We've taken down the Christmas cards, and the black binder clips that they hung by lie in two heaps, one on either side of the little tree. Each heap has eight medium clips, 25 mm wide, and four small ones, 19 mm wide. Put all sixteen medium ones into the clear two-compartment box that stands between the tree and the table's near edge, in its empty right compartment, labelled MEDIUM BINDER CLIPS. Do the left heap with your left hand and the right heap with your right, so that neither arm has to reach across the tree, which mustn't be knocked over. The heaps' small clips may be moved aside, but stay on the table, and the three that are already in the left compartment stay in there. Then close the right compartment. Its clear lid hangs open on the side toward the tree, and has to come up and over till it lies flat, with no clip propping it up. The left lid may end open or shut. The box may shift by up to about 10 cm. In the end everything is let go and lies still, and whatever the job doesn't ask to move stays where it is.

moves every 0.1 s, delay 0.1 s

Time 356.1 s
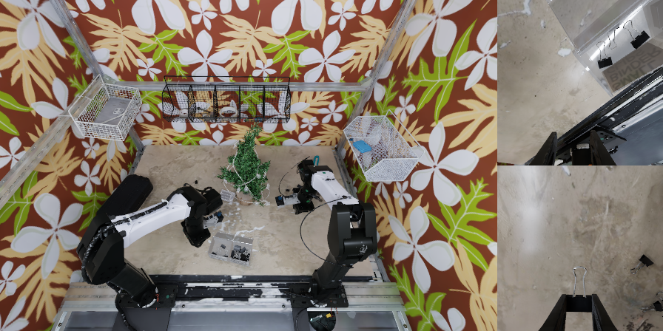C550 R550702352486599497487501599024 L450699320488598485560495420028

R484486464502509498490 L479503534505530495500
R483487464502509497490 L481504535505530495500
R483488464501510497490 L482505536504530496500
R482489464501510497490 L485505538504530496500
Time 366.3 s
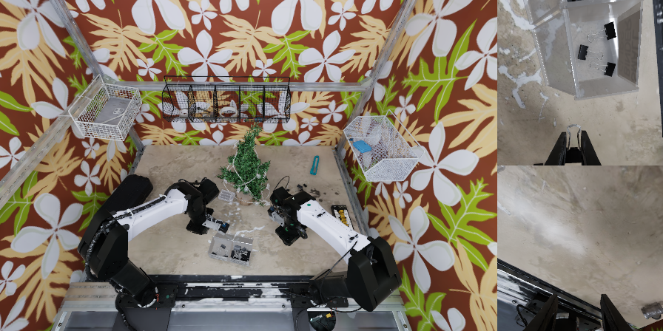C550 R540700323507600494578498563041 L459703331511599494466498406011

R515499533503513503500 L536481480501491491490
R511497539504513503500 L539482484501491491490
R510495543506514504500 L541482486501491490490
R509495544506514503500 L543482488502491490490
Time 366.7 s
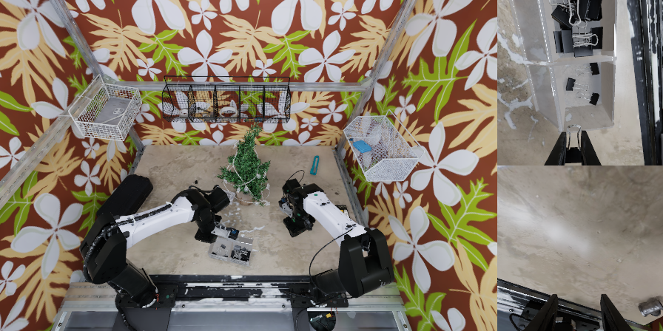C550 R548702331506599491587499549041 L468702323513599492471496404011

R509496544505515503500 L545482490502491489490
R507496544505516503500 L546486490501492490490
R508496544505517503500 L546490491501493490490
R507496544506518502500 L546494492501494491490
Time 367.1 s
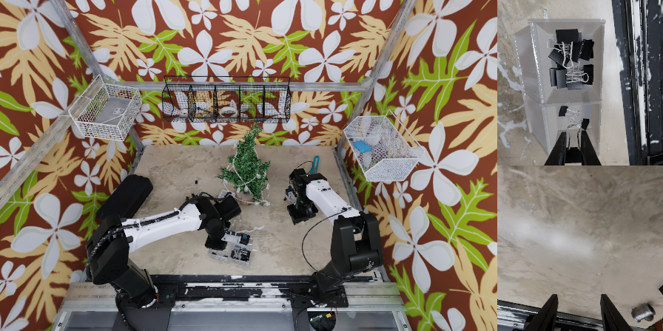C550 R552702343505600492594498535041 L478702317516598493477497403011

R507496544505518502500 L546496492502495491490
R507496544505519502500 L535491497502496491490
R508496544505519502500 L525486502503496492490
R508497542505519502500 L517482506503497492490
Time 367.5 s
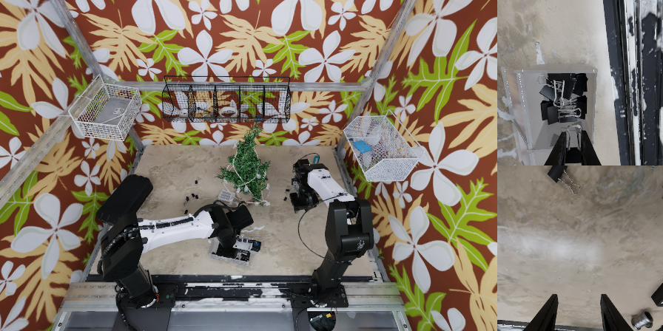C550 R555703356504600493598498519041 L487706313517598493479496402011

R507497542504519502500 L516482506503498492490
R506498541504519502500 L514483507503499492490
R506498541503520502500 L514483507503500492490
R506498538502520501500 L512484506502500493490
